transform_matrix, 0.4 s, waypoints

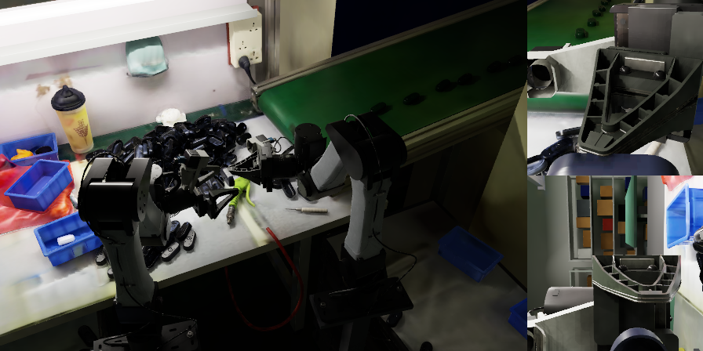R 292 -12 181, 15 99 0, -2 0 -100, 1. L 279 10 161, 28 -96 -1, -96 -28 1, 88. Camera -576 127 935, 73 -18 -66, -24 -97 0
right matrix: 0.988 -0.019 0.151 0.292 -0.151 -0.001 0.988 -0.012 -0.019 -1.000 -0.004 0.181; gripper: 0.001
left matrix: 0.010 -0.961 0.278 0.279 -0.009 -0.278 -0.961 0.010 1.000 0.007 -0.011 0.161; gripper: 0.088

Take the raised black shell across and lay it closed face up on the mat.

right matrix: 0.988 -0.020 0.151 0.291 -0.151 -0.001 0.988 -0.012 -0.019 -1.000 -0.004 0.180; gripper: 0.000
left matrix: -0.044 -0.960 0.277 0.286 0.011 -0.278 -0.960 0.008 0.999 -0.040 0.023 0.184; gripper: 0.075
